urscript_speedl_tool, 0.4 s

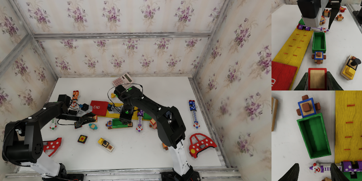R -54 774 429, -16 99 -3, 18 6 98, 56. L -239 752 423, 87 47 12, 13 2 -99, 31. Camera 878, 1 76 65, 100 -1 0

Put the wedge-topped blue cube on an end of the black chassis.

speedl(in_tool([-0.109, 0.021, -0.025, -0.05, -0.10, 0.33]), a=5) # right
rq_move(104) # right
speedl(in_tool([0.028, 0.023, 0.098, -0.09, 0.05, -0.02]), a=5) # left
rq_move(255) # left
